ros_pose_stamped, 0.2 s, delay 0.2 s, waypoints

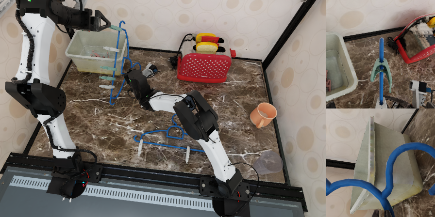R 460 160 140, 86 47 -21, -5 -33 -94, 6. L 473 248 372, 63 -50 -60, -39 -87 31, 83. Camera -148 -47 837, 51 3 -86, 11 -99 3
right_pose: {position: {x: 0.4599, y: 0.1605, z: 0.1396}, orientation: {x: -0.716, y: 0.301, z: -0.392, w: 0.493}}
right_gripper: {position: 0.0065}
left_pose: {position: {x: 0.4731, y: 0.2480, z: 0.3718}, orientation: {x: 0.886, y: -0.118, z: 0.385, w: 0.229}}
left_gripper: {position: 0.0833}

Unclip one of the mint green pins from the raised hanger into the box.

right_pose: {position: {x: 0.4595, y: 0.1611, z: 0.1392}, orientation: {x: -0.715, y: 0.301, z: -0.392, w: 0.495}}
right_gripper: {position: 0.0000}
left_pose: {position: {x: 0.5037, y: 0.2239, z: 0.3399}, orientation: {x: 0.883, y: -0.119, z: 0.389, w: 0.232}}
left_gripper: {position: 0.0841}
